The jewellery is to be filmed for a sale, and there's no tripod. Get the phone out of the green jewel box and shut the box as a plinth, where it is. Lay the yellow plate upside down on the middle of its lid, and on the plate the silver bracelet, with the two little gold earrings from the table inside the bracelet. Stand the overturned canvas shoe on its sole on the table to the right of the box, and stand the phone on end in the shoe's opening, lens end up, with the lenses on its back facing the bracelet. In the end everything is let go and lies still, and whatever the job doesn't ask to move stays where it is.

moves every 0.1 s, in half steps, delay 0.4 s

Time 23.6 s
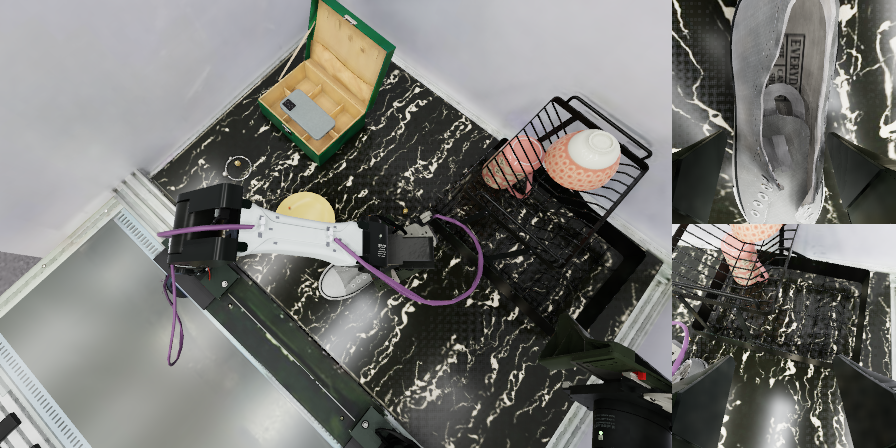C576 R587605240547534581586501450083 L526687275527595515546501411083

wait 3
L501498499500500500461
L500498500500500500461
L501498501500500500469
L501498501500500500469
L500498500500500500468
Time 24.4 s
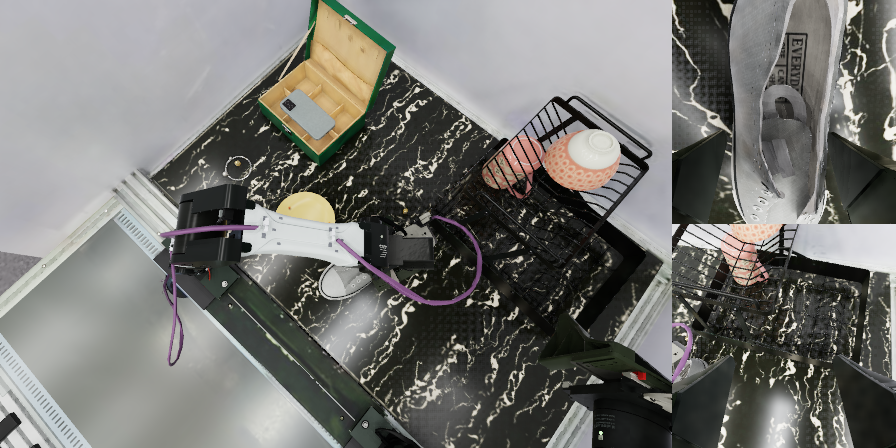C576 R587605240547534581586501450083 L526687275527595514546500411076

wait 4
L500482500
L499466501
L488438505501494501490
L478410509501488504490
L464400535498466504490
L451398562497444503490
L458408601492426499490
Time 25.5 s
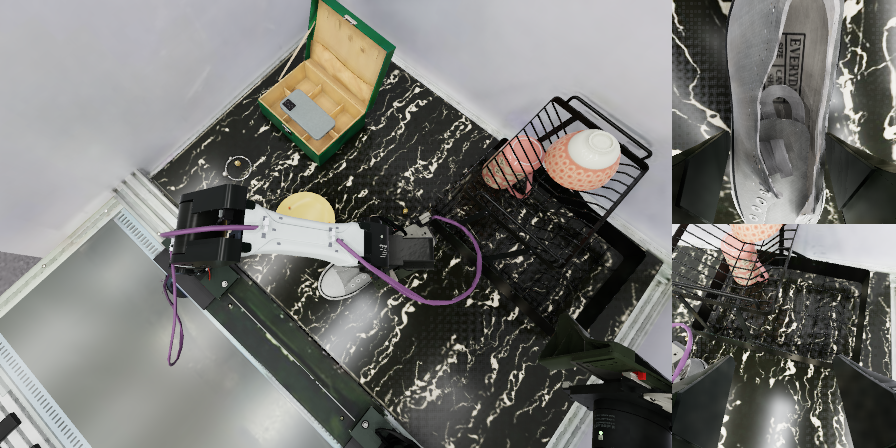C576 R587605240547534581586501450083 L525686275524596514546501411076

L472422629490420498490
L499440637492426494490
L513456633492438491490
L525474622495452494490
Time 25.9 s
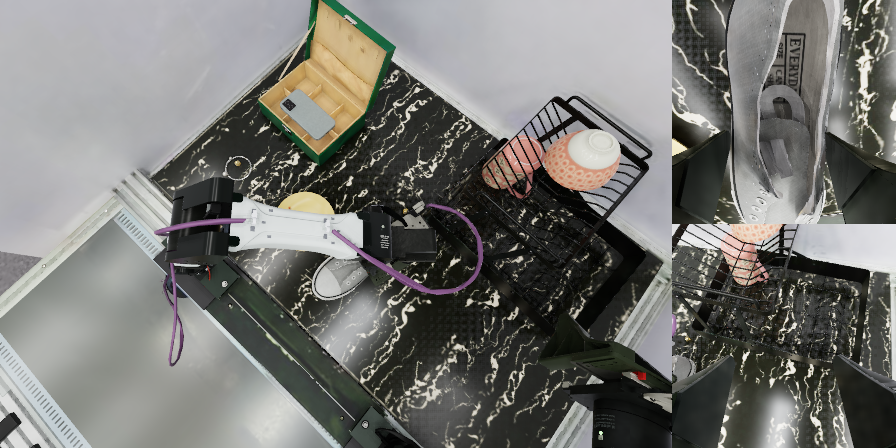C576 R587605240547534581586501450083 L518678281516598515561503421076

L531494617497460497490
L535504616502466496490
L537502620503470492490
L532506621510482494490
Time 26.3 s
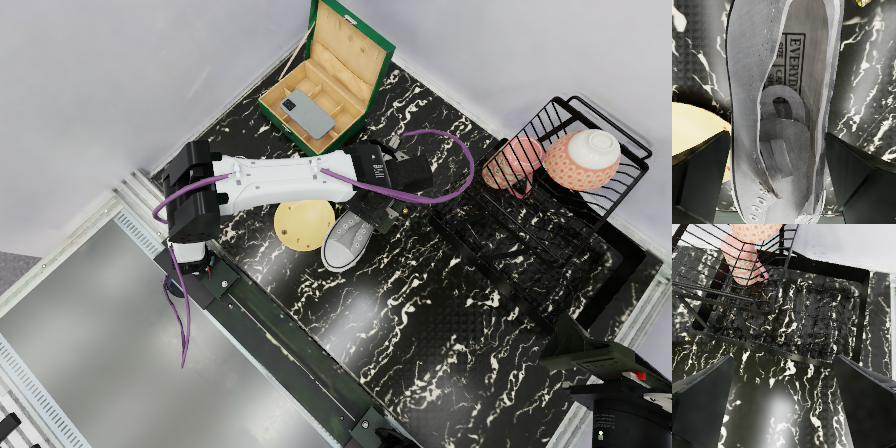C576 R587605240547534581586501450083 L519671304513597519585499447076

L529514626517492498490
L519520590517498501490
L508524557514504504490
L501518526510504502490
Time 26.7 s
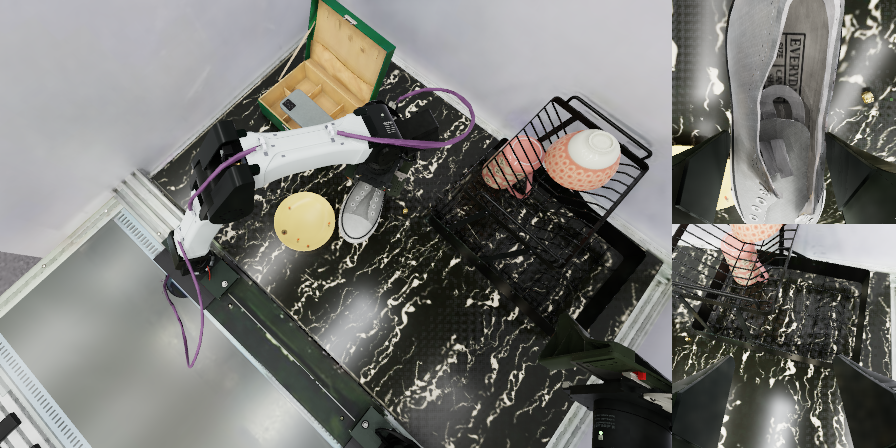C576 R587605240547534581586501450083 L525675323512597521592497462076

L506512516509504498490
L508518512507504496490
L505526512507502499490
L506522510506502498490
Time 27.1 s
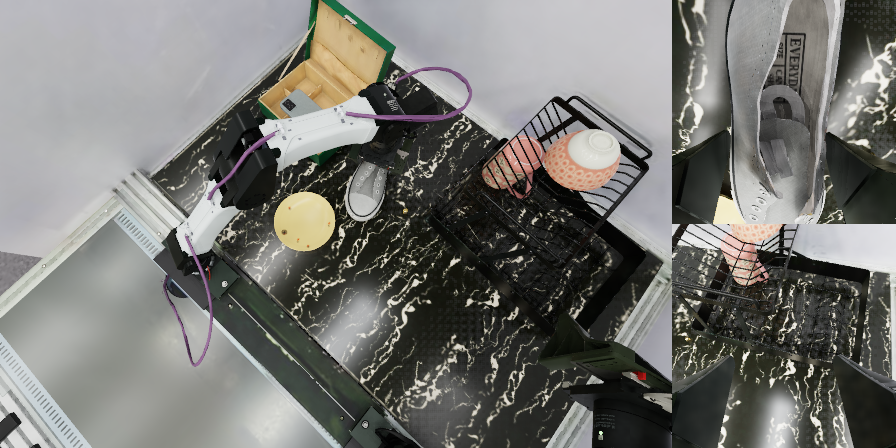C576 R587605240547534581586501450083 L526680333509596525593501464076

L508518512507502496490
L506516510506502498490
L505512509506502498490
L506502510506502498490
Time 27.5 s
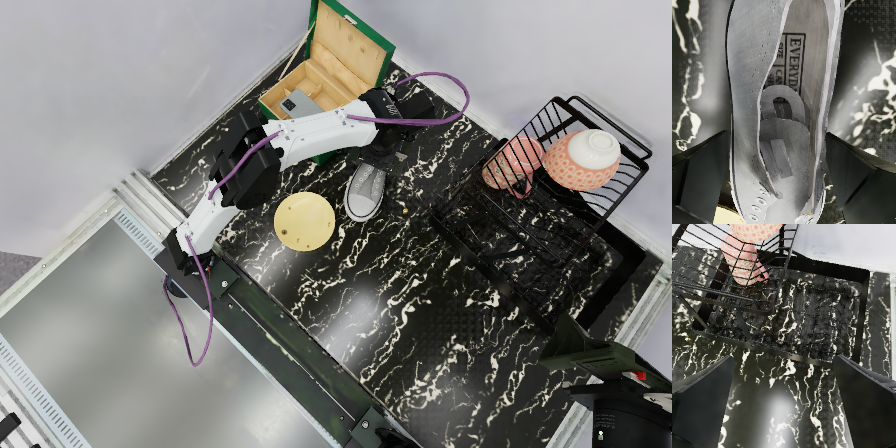C576 R587605240547534581586501450083 L526684334510596525593500463076

L506500510506500498490
L504498510507500499490
L502498509507500499490
L502498509
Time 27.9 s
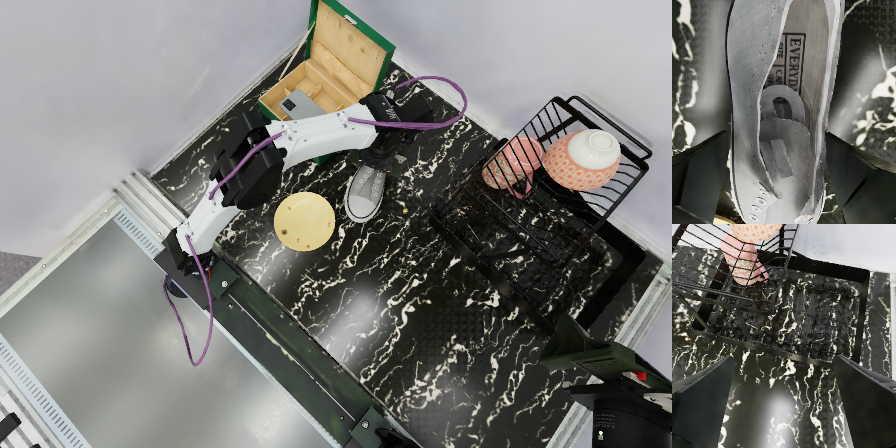C576 R587605240547534581586501450083 L526686334510596526593500463076

L501498507
L502494506
L503494503
L503494500
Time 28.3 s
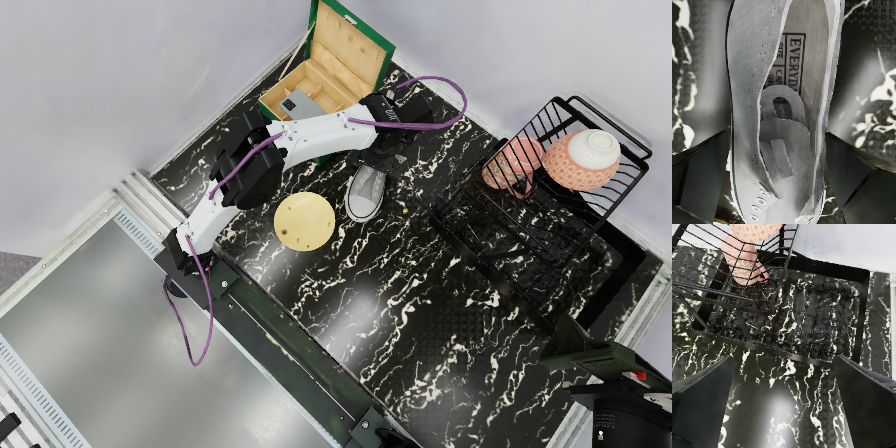C576 R587605240547534581586501450083 L526687334511596527593500463076

L501494499
L501494499
L501494499
L503494497
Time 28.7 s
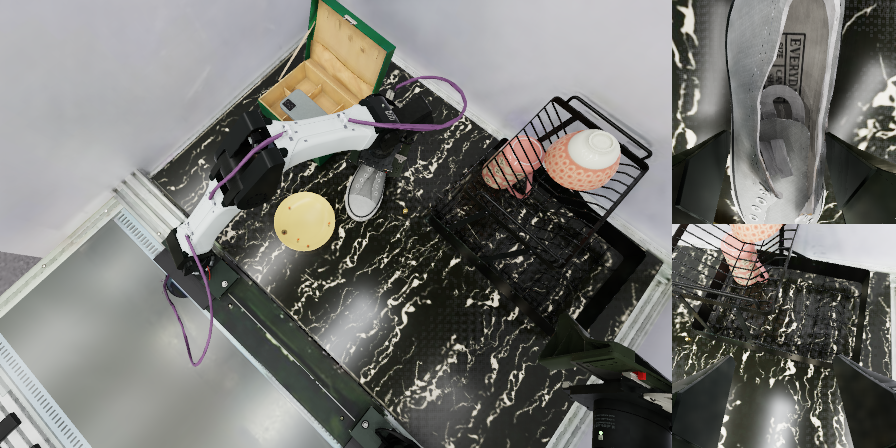C576 R587605240547534581586501450083 L526687335510595529593501463076

L503496497
L501496499
L501496499
L500496500
L500496500
L500496500499500499514
L500496500499500499508
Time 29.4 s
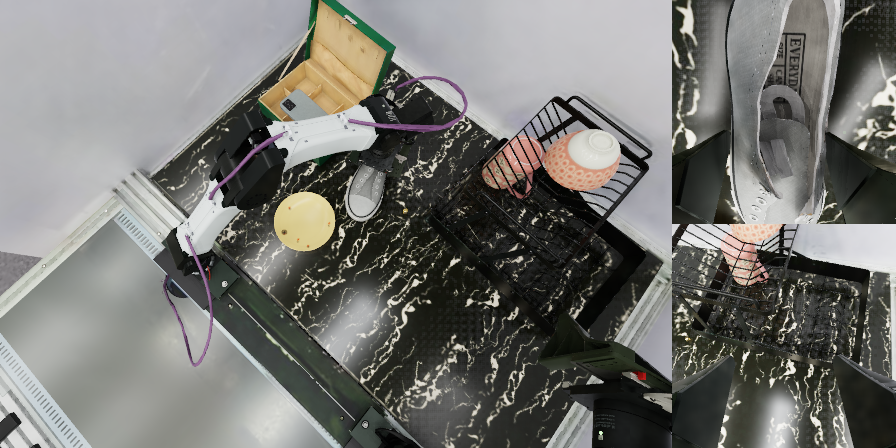C576 R587605240547534581586501450083 L526687335510595529593501463076

L500496500499500499508
L500496500
L500496500
L500496500
L500496500
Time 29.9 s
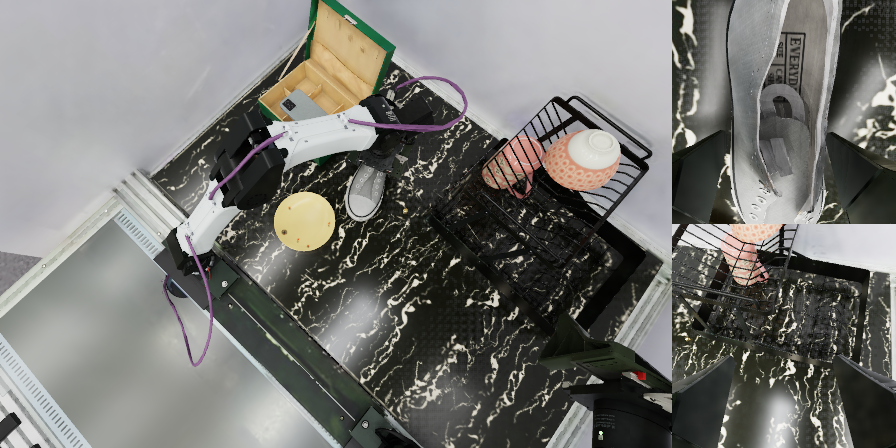C576 R587605240547534581586501450083 L526687335510595529593501463083

L500480500
L500464500
L498430491
L494400484
L487394477
L483400469
L481434469497500505500
L483464472495500510500
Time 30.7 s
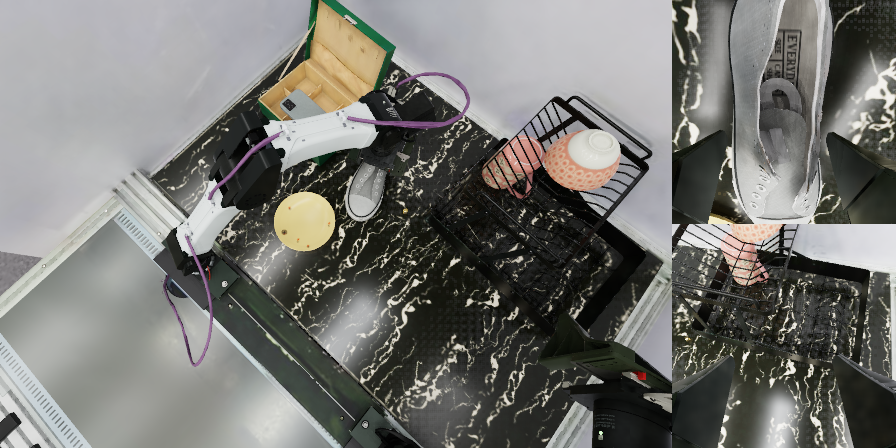C576 R587605240547534581586501450083 L527680335512595529593500462083

L484490479495498510500
L488502487497498508500
L492510491495496507500
L495510491497496505500
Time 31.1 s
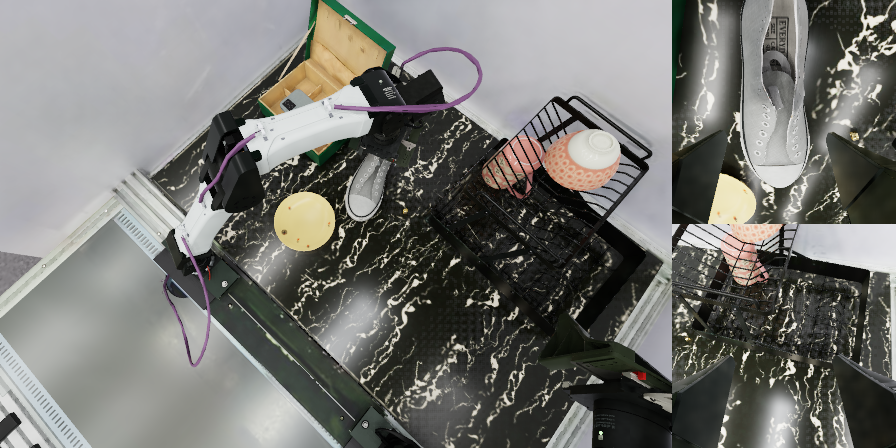C576 R587605240547534581586501450083 L526665333515594530592498461083

L496510493
L499508493
L500508494
L500508497
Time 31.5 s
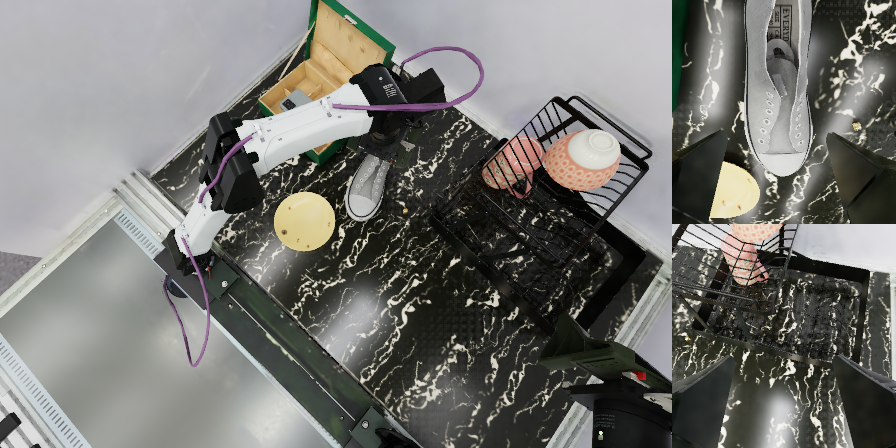C576 R587605240547534581586501450083 L525665332513595529592500461083

L500510500
L499512501
L500512503
L500512503
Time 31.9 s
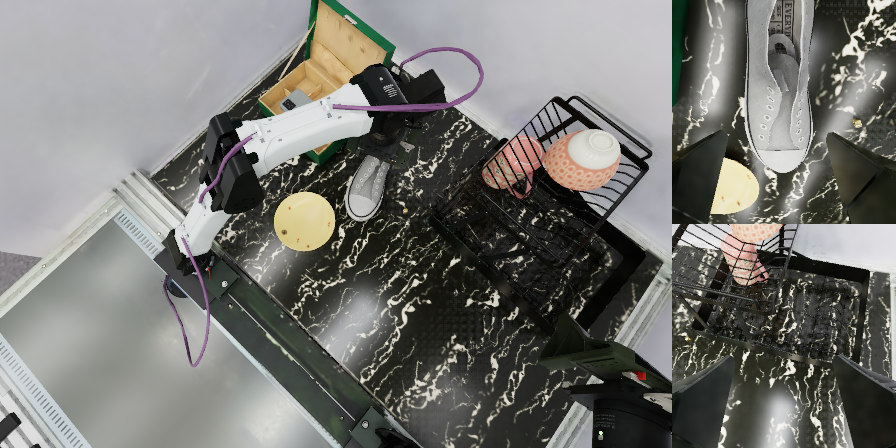C576 R587605240547534581586501450083 L525664331512595528593500462083

L500512503
L499512501
L499508501
L499504501
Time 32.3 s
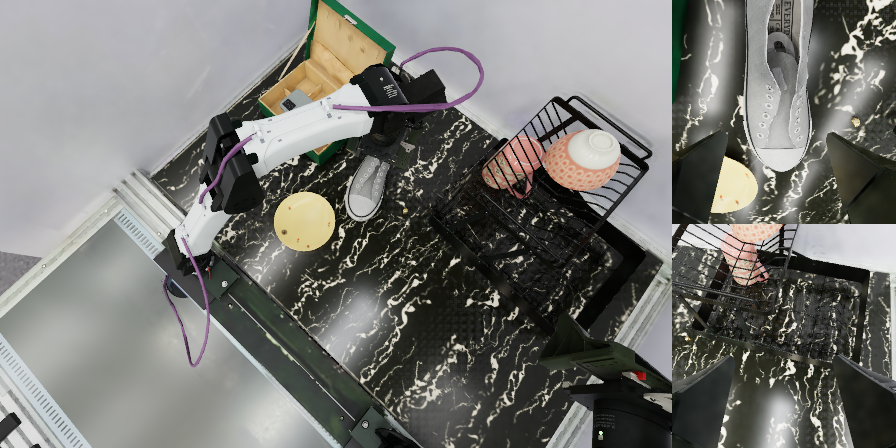C576 R587605240547534581586501450083 L525664331512595528593499463083

hold
hold
L488490511497486497500
L476478518493472493500
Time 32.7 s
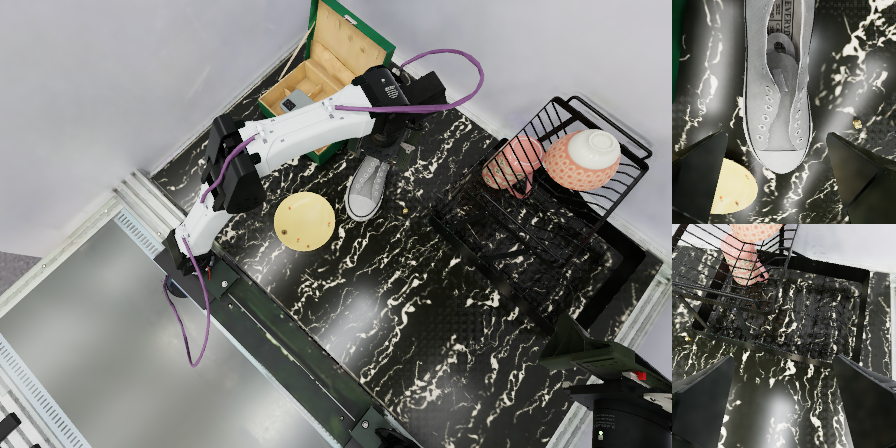C576 R587605240547534581586501450083 L525665331511595528593500463083

L446468542484446488500
L421458562475426484500
L393462587467414484500
L378466595463410482500
L378472592462414478500
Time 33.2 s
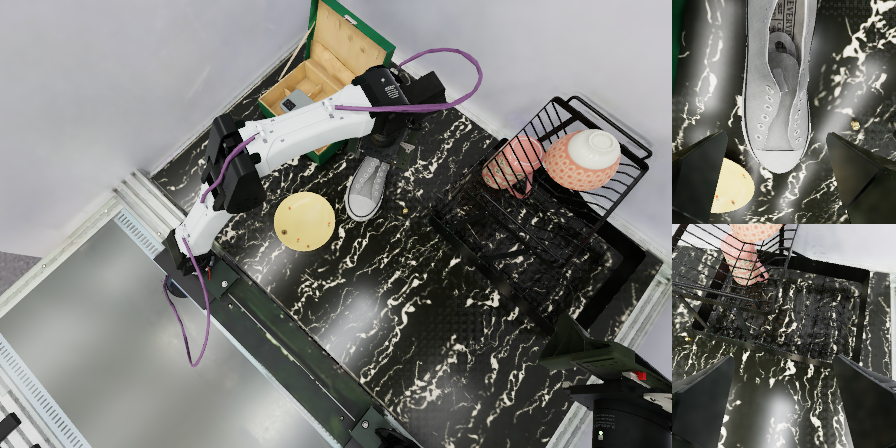C576 R587605240547534581586501450083 L524665331510596527595499470083

L384476584460418476500
L389480577462420472500
L395482577462422469500
L409498570466430471500
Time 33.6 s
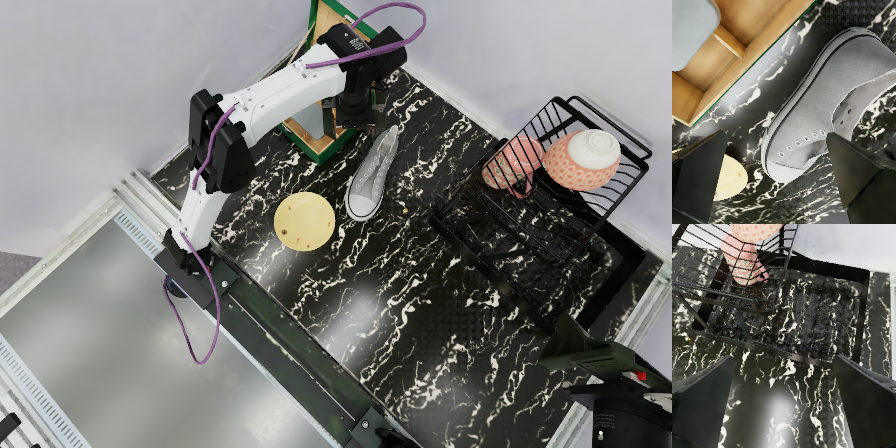C576 R587605240547534581586501450083 L506665350504598517599493515083

L420512560466436474500
L460528530471458483500
L490538506475478490500
L515528487481492493500
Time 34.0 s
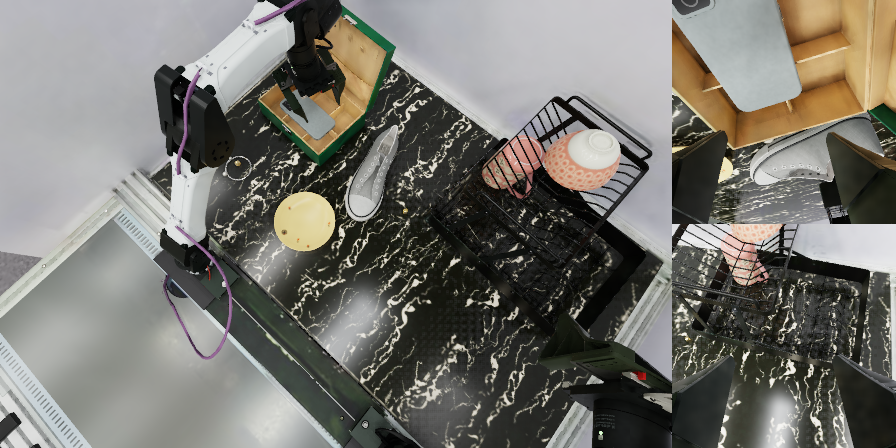C576 R587605240547534581586501450083 L486665366510599506582489556083

L521514484486498493500
L516498488491498492500
L512492489493500493500
L511490488495500494500
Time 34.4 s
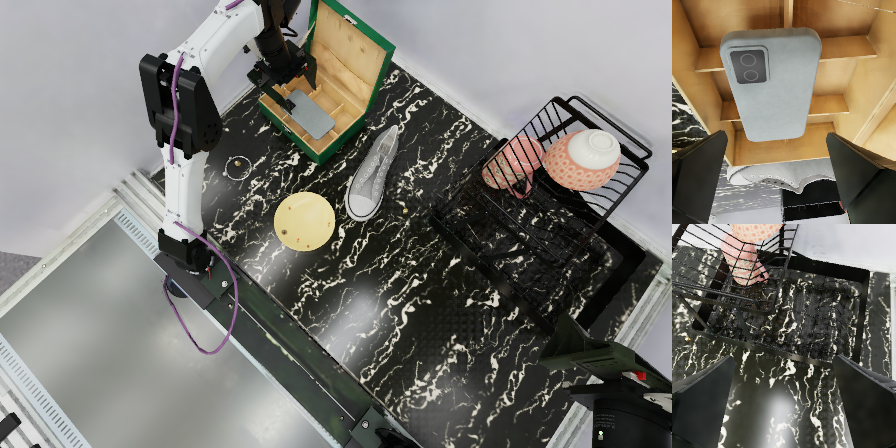C576 R587605240547534581586501450083 L479672371513599497570493571083

L508492488495500494500
L508492488495500494500
L508492488495500494500
L508492488495500494500
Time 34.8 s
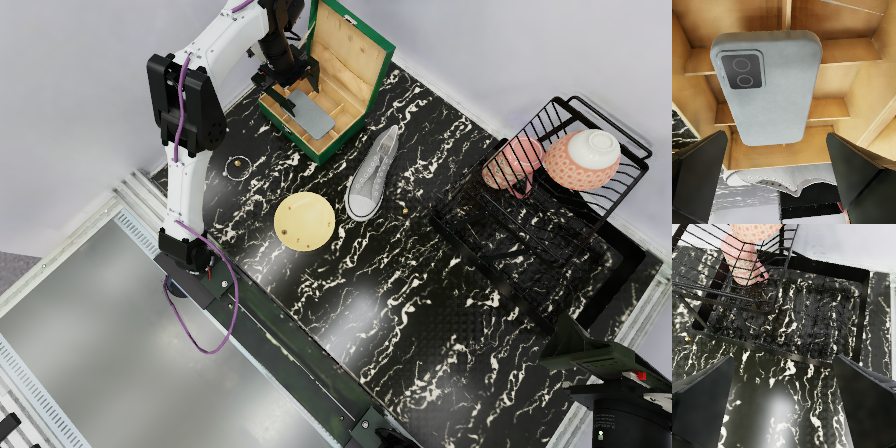C576 R587605240547534581586501450083 L480672371513599497570493571083

L505494490496500496500
L502494493
L500496494
L499496496
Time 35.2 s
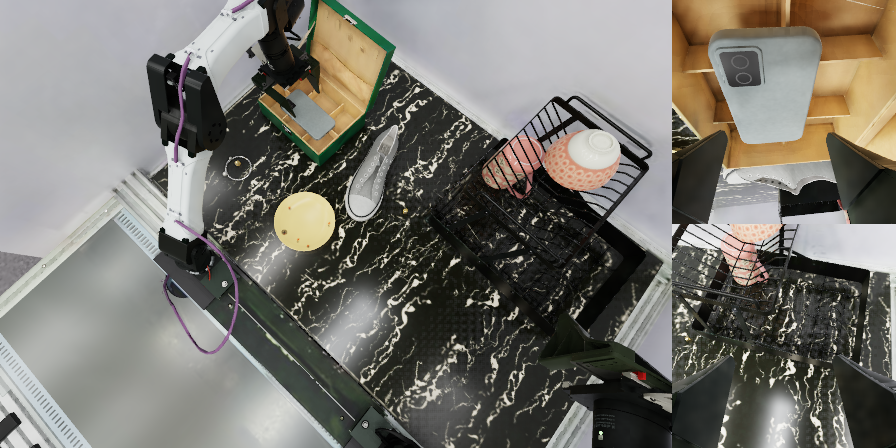C576 R587605240547534581586501450083 L480672371515599495570493571083

L497498497
L497498497
L499496499
L499494501
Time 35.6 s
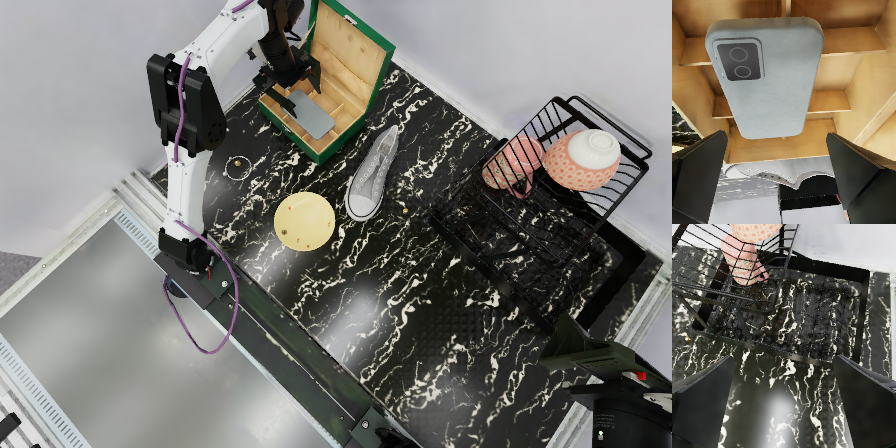C576 R587605240547534581586501450083 L481672370516598494570493571083

L500492503
L500492503
L500492503
L504504502501500501500
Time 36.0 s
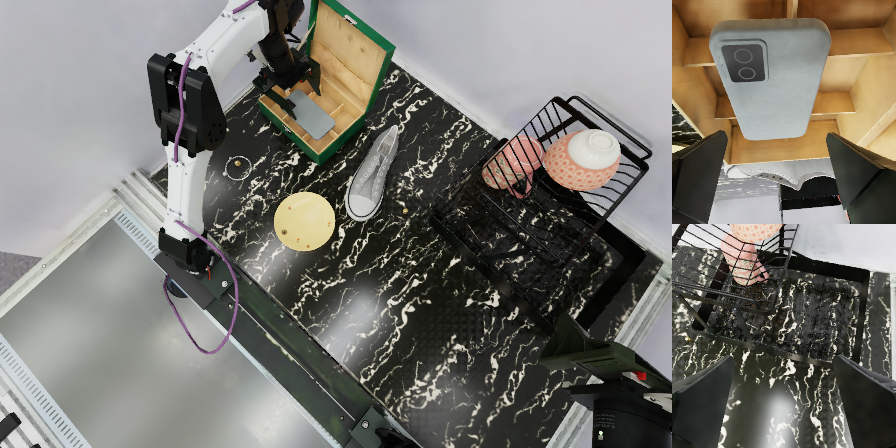C576 R587605240547534581586501450083 L481673370516598493570494572083

L508518501
L510534496498502504500
L509544495497502505500
L507544499497502505500
L506546500497502505500
L503550503496500504500
L500554503494500505500
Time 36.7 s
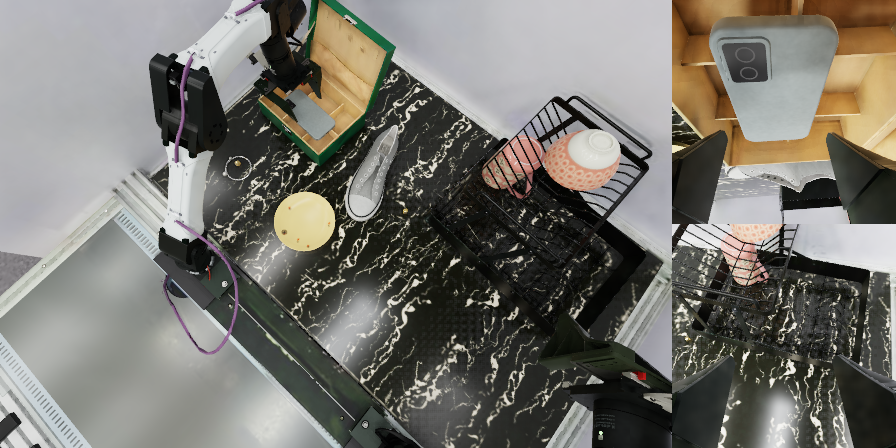C576 R587605240547534581586501450083 L482674368515598491570495571083

L500556503494500505500
L498556504494500505500
L497560500493500507500
L496560496491500508500
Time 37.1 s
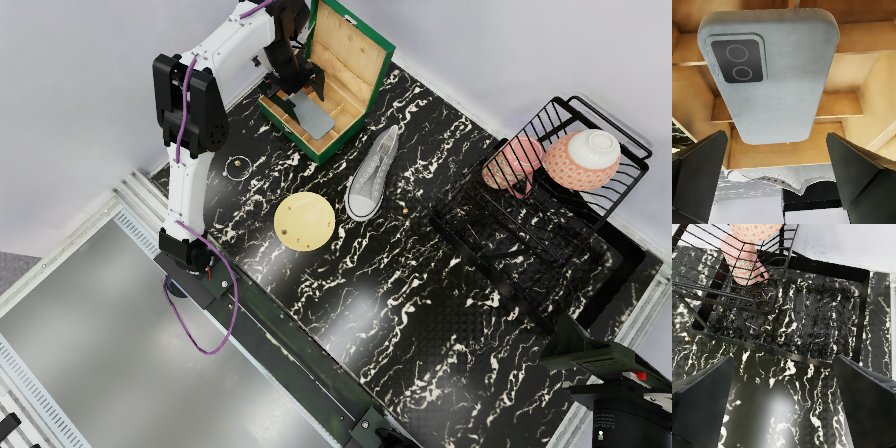C576 R587605240547534581586501450083 L483676368515598492571495571083

L496556496491500508500
L496550498493500507500
L497548500493500507500
L496546498493500507500
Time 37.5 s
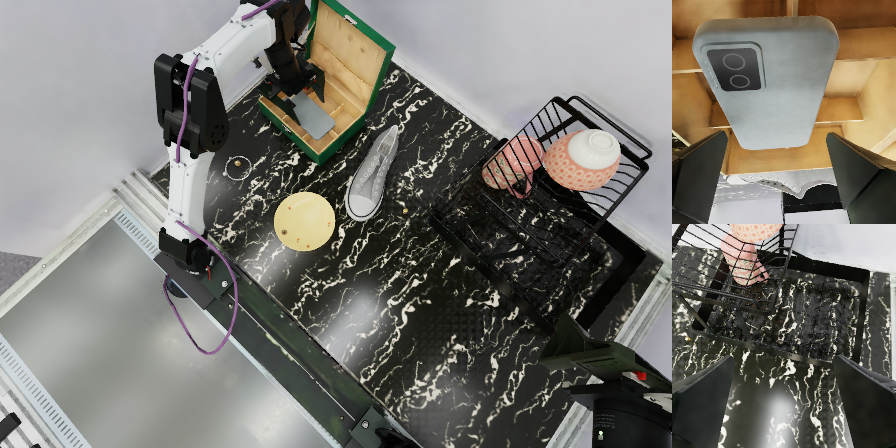C576 R587605240547534581586501450083 L483677368515598491571495571083

L496546498493500507500
L496544498493500507500
L497540500494500505500
L497524500
L498506504
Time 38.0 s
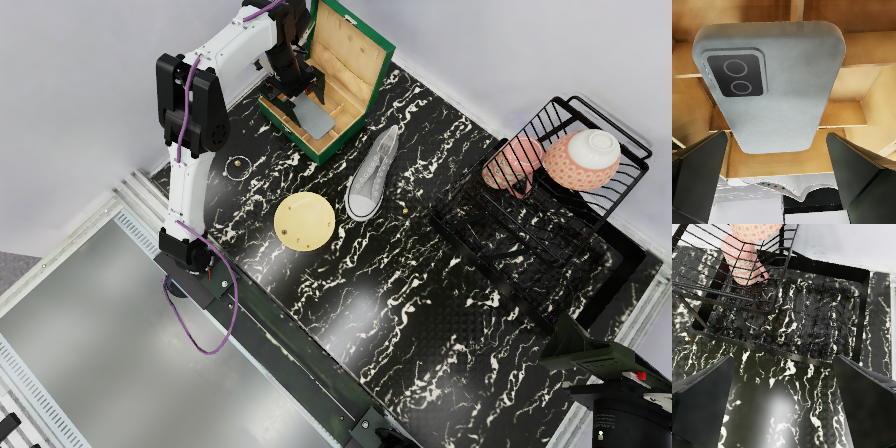C576 R587605240547534581586501450083 L483679367515598491571496571083

L500494503
L499494501
L499494501
L500494500
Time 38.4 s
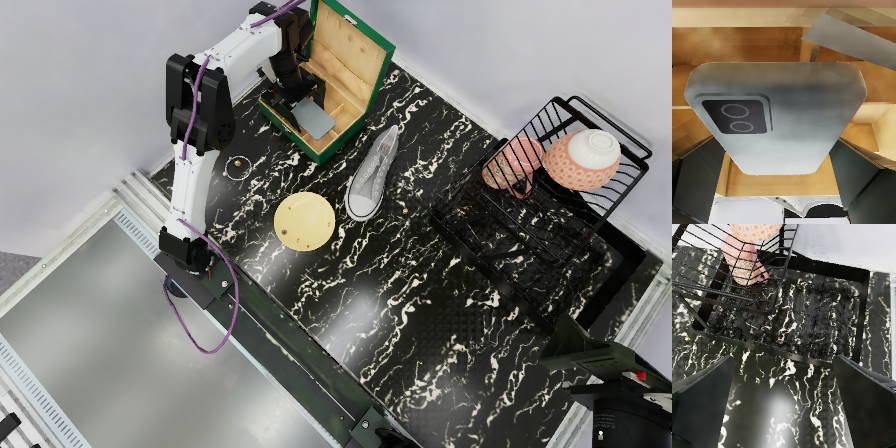C576 R587605240547534581586501450083 L482685367513598487571500571083

L500494500
L500494500
L500494500
L500494500
L500494500
L500494500500500500472
L500494500500500500472
L500494500500500500479
L500494500500500500482
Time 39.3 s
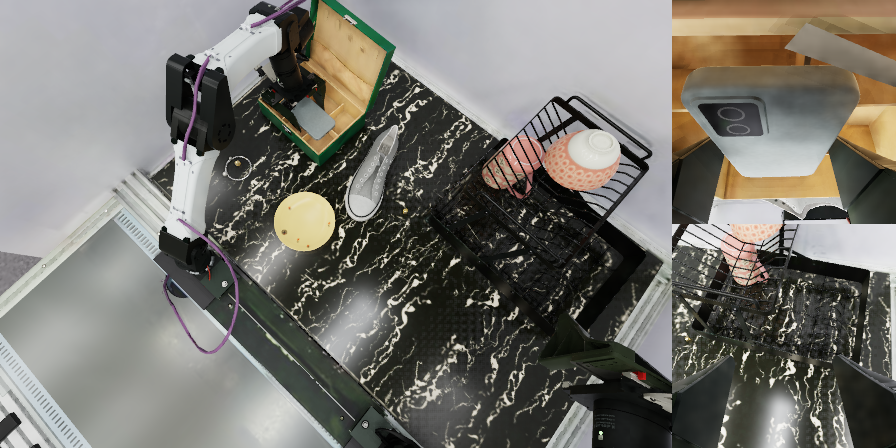C576 R587605240547534581586501450083 L482685368512598488571500571083

L500494500500500500482
L500496500500500500482
L500496500
L500494500
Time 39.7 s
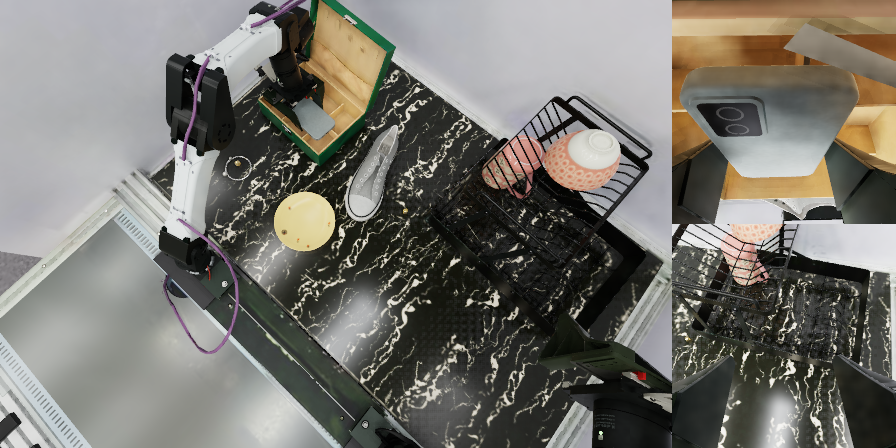C576 R587605240547534581586501450083 L482685368512599488571500571074

L500496500
L500496500
L500496500
L500496500
L501496501
L501496501
L503496503
L503498503
L503498503
L503498503
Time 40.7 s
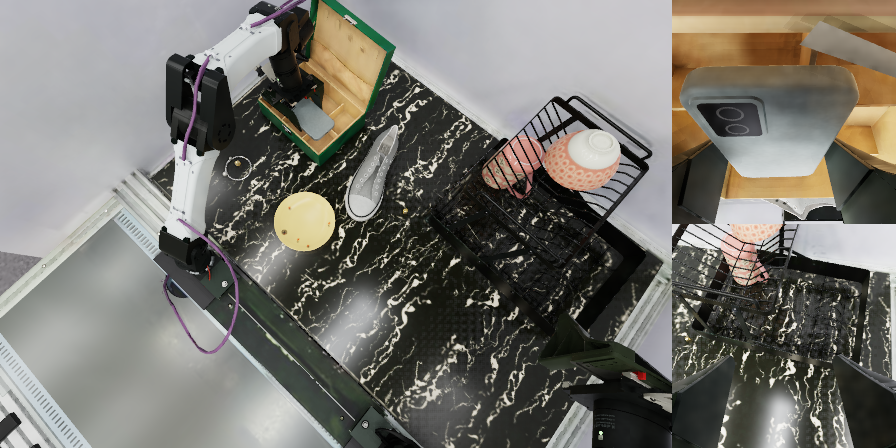C576 R587605240547534581586501450083 L482684367511599488571501571074

L503498503
L504482502504500496490
L503466503506500495490
L504438502509502492490
L504408502512502489490
L520382493520522474490
L534370484528542462490
L549376470534564451490
L559394461539578447490
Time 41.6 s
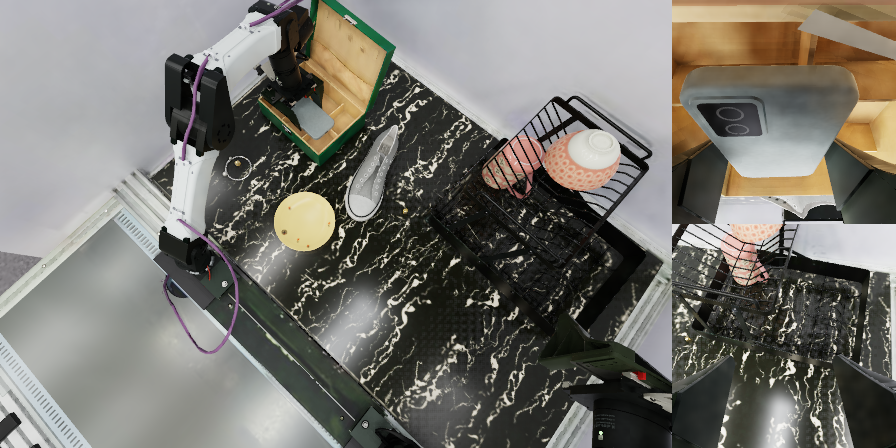C576 R587605240547534581586501450083 L482681368512599489571499571074

L569418457543588446490
L576434462549592443490
L583440467555592441490
L584436471559592440490
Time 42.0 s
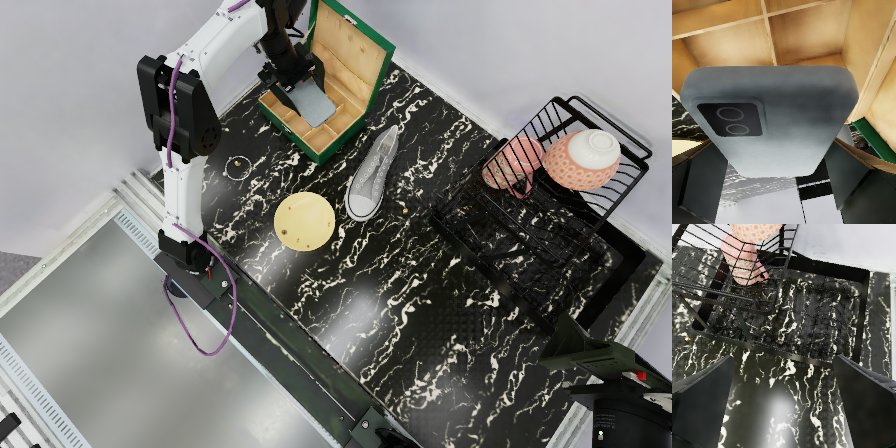C576 R587605240547534581586501450083 L486662366528596500581477553074

L589434474565592437490
L591432476568592435490
L591438473569590433490
L591440473571590432490
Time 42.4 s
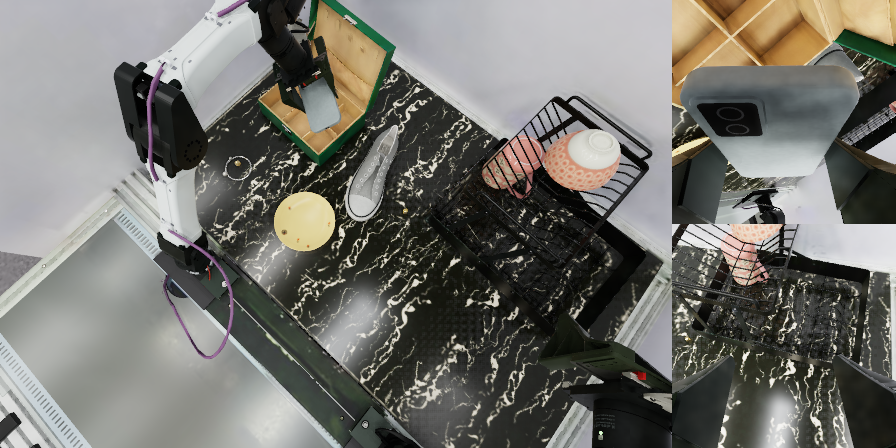C576 R587605240547534581586501450083 L495655359548587501587452512074

L591442473575588431490
L594440473578586428490
L592440472581584426490
L592436472583582424490
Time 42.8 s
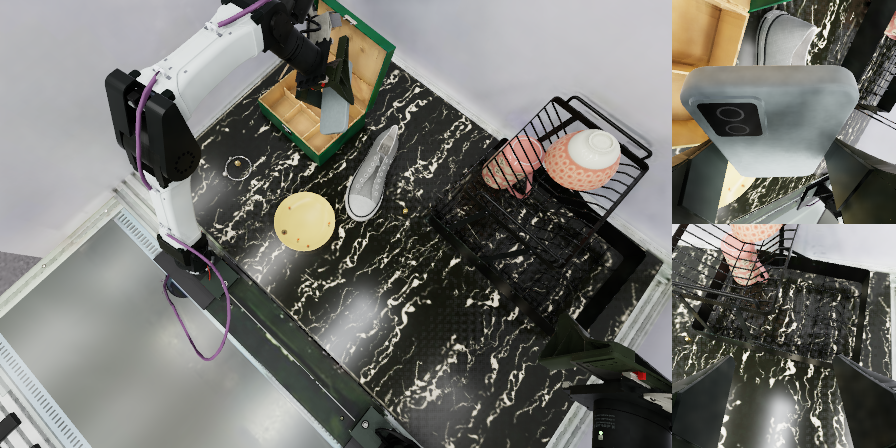C576 R587605240547534581586501450083 L506649355568573498568435466074

L591434473586580422490
L588434473587576420490
L585438473590574420490
L581446471591572419490
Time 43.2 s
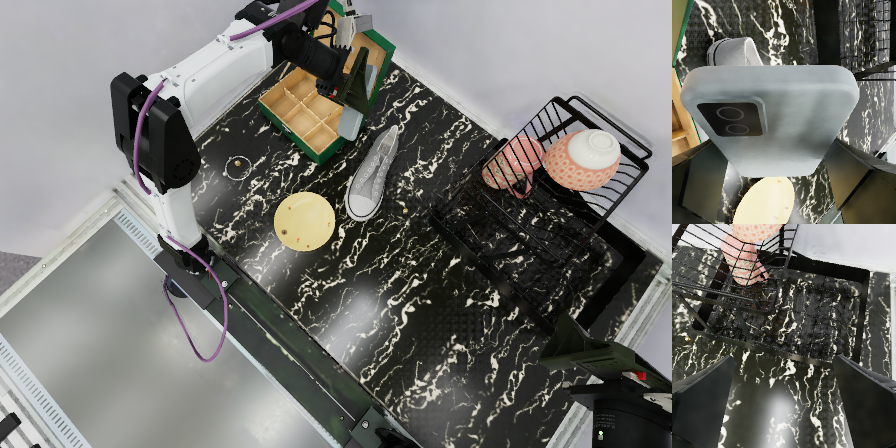C576 R587605240547534581586501450083 L518645350583555489532438428074

L568470474579560430490
L555498481566550439490
L536530489545536457490
L524550497530524471490
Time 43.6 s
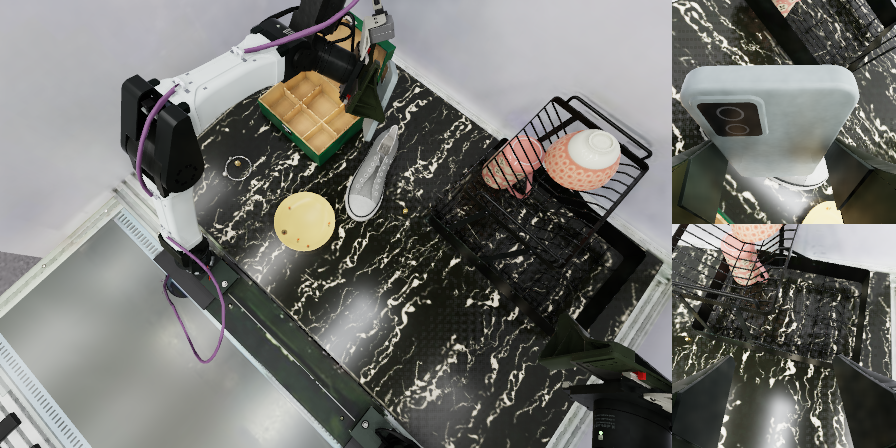C576 R587605240547534581586501450083 L529639346591535477490465407074

L514554501520516480490
L510552499512512484490
L509538498509512486490
L509528498509512486490
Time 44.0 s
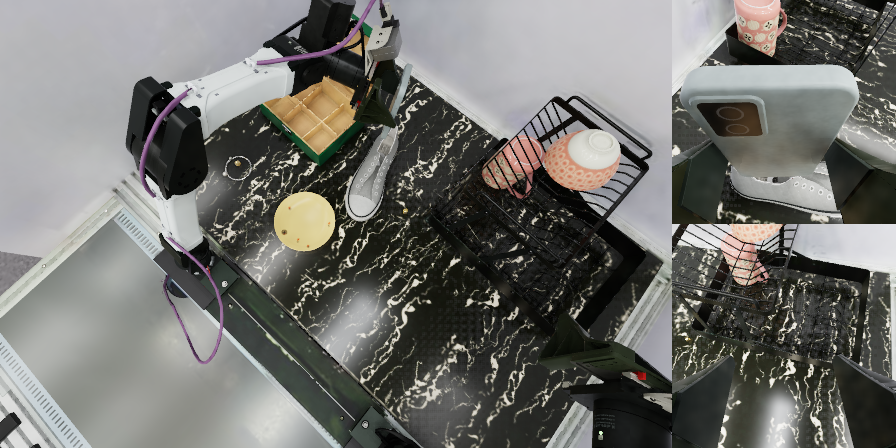C576 R587605240547534581586501450083 L535638344592523468469492405074

L509522498508510488490
L506520498508510491490
L504522496506510492490
L504522496505510493490
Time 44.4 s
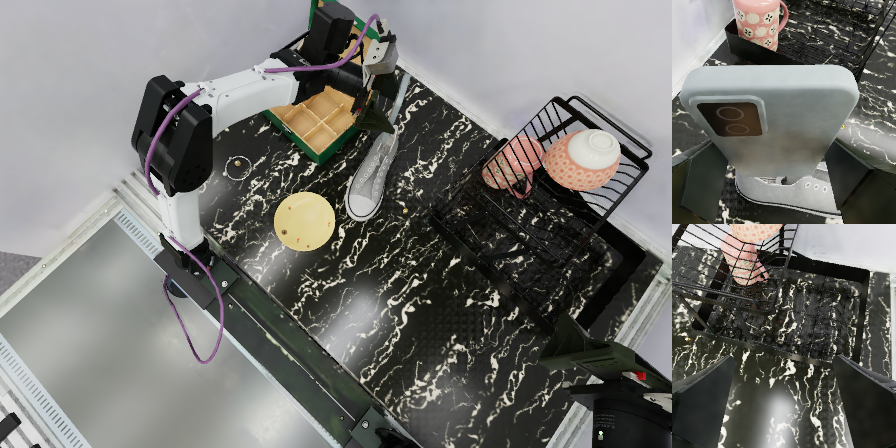C576 R587605240547534581586501450083 L536643344592522468468495405074

L504522496503508492490
L504522496502508493490
L504520496502508493490
L503510497503506495490
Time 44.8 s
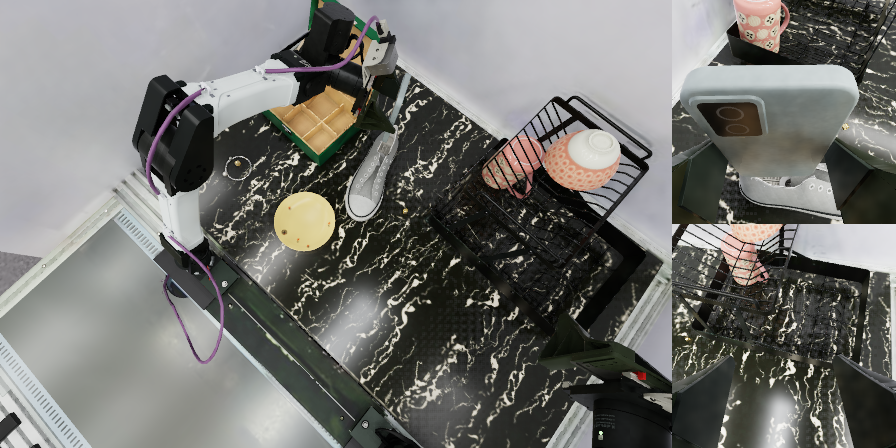C576 R587605240547534581586501450083 L536643344592521468467497406074

L501498499503504495490
L500490500504502496490
L501492501
L500496500
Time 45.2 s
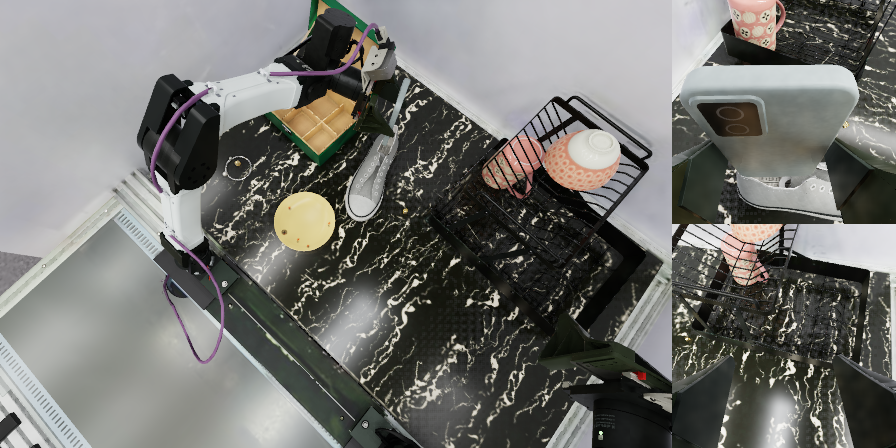C576 R587605240547534581586501450083 L536647344591520464464497407074

L499496501
L499496501
L499496501
hold
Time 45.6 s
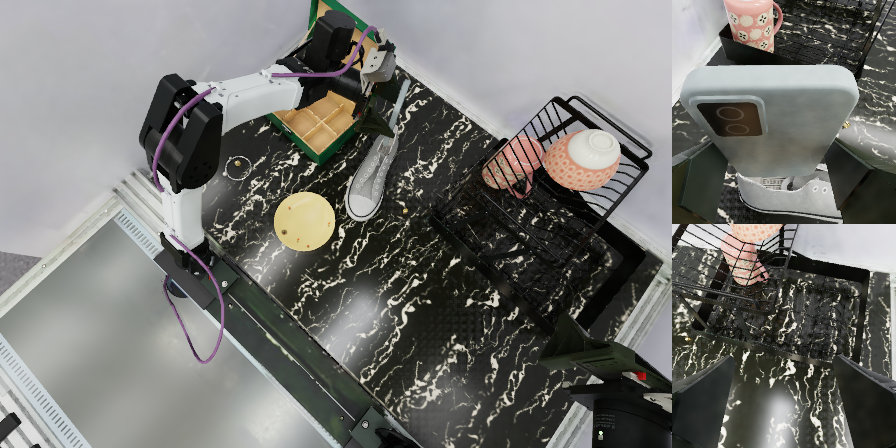C576 R587605240547534581586501450083 L536646344591518463463499407074

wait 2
L500498500500500500490
L503500500501500499490
L504506499502502496490
L506512495
L507518496502504496490
L507524493500506497490
L509532495
L509542495
L509554495
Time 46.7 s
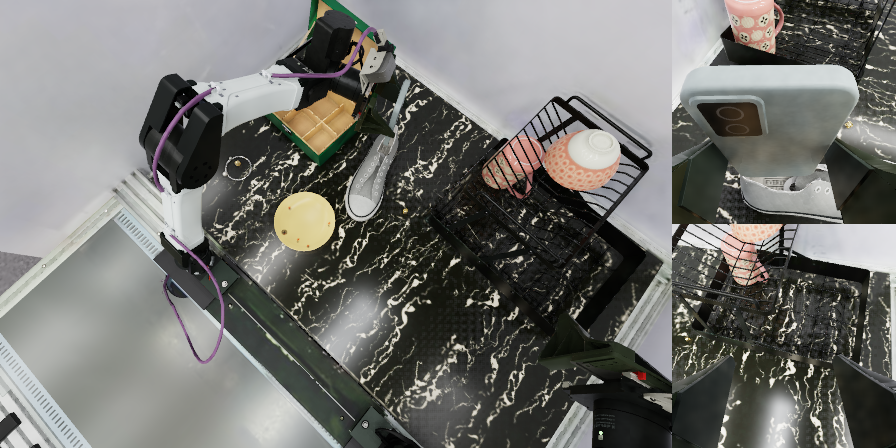C576 R587605240547534581586501450083 L537646344591518464463501407074

L506560495
L505558493
L505556493
L506554495
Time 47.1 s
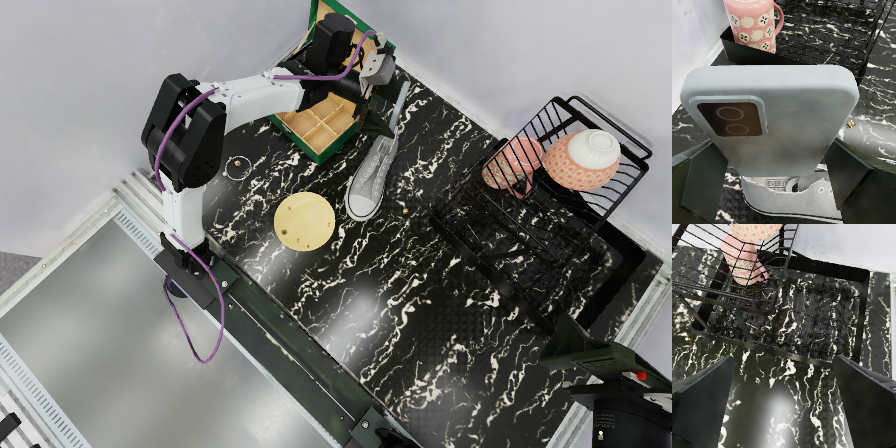C576 R587605240547534581586501450083 L537649344591517463462502407074

L506552495
L506550495
L504550496
L503552497
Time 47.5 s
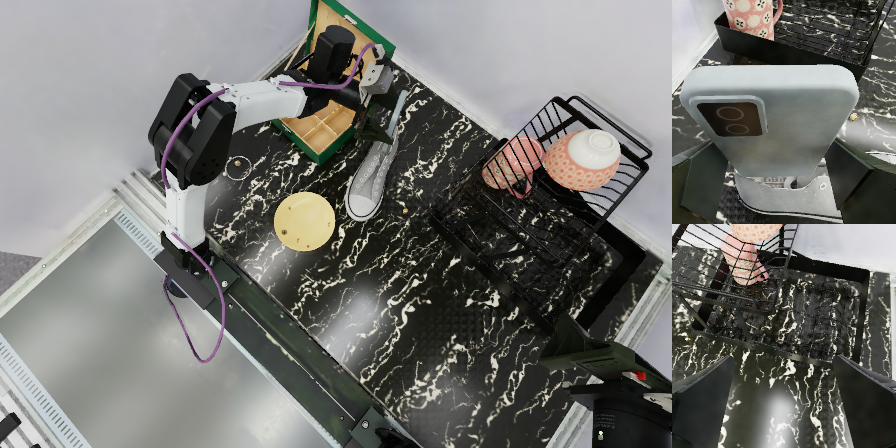C576 R587605240547534581586501450083 L537655344591517463462501407074

L503550497
L501554499
L500558497494498505490
L500562497493496507490
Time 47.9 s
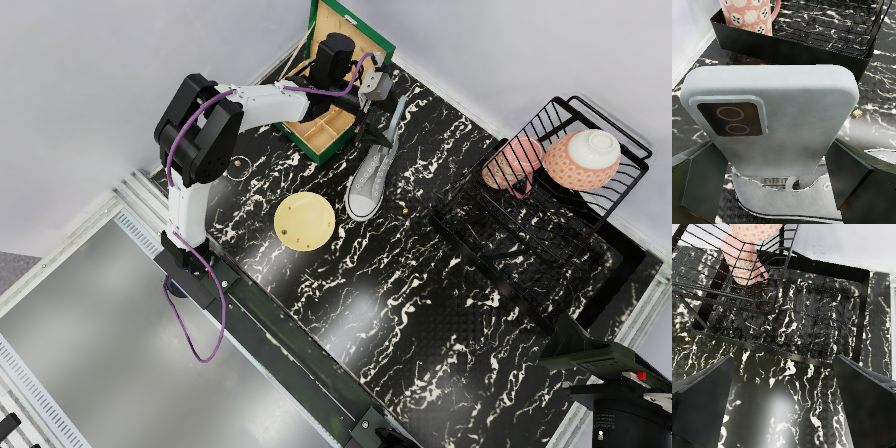C576 R587605240547534581586501450083 L537657343591516461460503408074

L500562497492496509490
L500560500491496511490
L500560500489496512490
L500560500489496512490
